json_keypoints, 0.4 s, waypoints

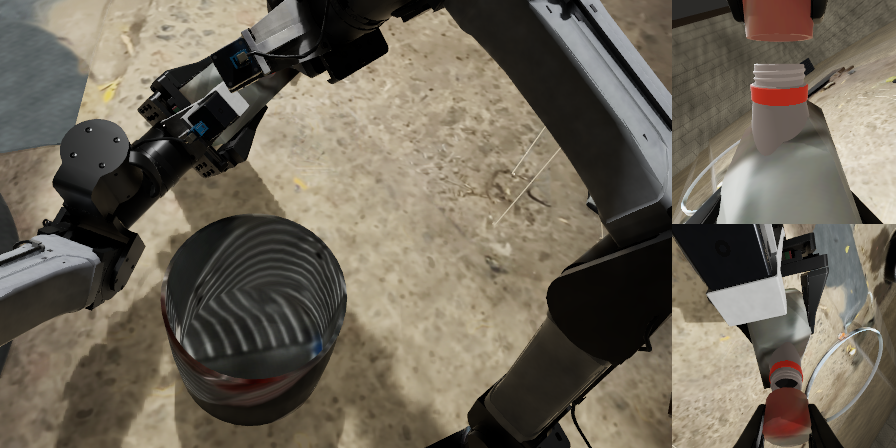R 395 -204 315, 52 18 -83, 79 26 55, 31. L 442 -166 219, 48 -87 16, -69 -48 -55, 72. Camera 0 -9 717, 42 -32 -85, -41 -90 14
{"right": {"points": [331.8, -225.1, 415.1, 374.4, -210.1, 301.1, 414.6, -196.9, 329.0]}, "left": {"points": [384.9, -62.1, 199.9, 410.3, -187.9, 193.6, 473.6, -144.0, 244.0]}}

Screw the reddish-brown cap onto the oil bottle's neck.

{"right": {"points": [351.1, -224.4, 386.0, 404.7, -197.2, 281.6, 421.5, -196.0, 292.5]}, "left": {"points": [385.6, -61.7, 200.2, 424.5, -177.9, 204.9, 459.4, -154.1, 232.6]}}
